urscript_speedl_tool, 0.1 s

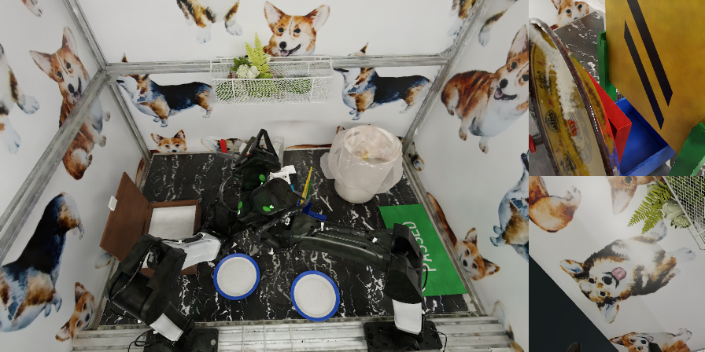R -19 432 467, 7 -21 97, -60 77 21, 35. L 14 743 475, 75 32 57, 61 -2 -79, 3. Camera 894, -1 77 63, 100 1 0

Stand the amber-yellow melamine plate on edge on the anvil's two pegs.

speedl(in_tool([0.000, 0.000, 0.000, 0.00, 0.00, 0.00]), a=5) # right
rq_move(157) # right
speedl(in_tool([-0.015, -0.010, 0.015, 0.00, 0.03, 0.01]), a=5) # left
rq_move(255) # left
